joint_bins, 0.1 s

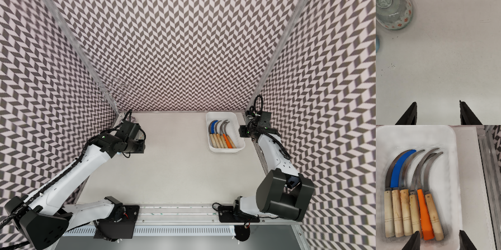R joints -16 86 70 -33 -11 -12, 403 -386 195, 65 0 -76, 1 -100 1, 39. L joints -24 74 69 -60 -11 -21, 286 213 203, 45 0 -89, -1 -100 -1, 46. Camera -42 -58 798, 63 1 -78, 0 -100 -1

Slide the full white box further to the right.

129 125 125 130 129 129 107 128 128 128 128 128 128 125
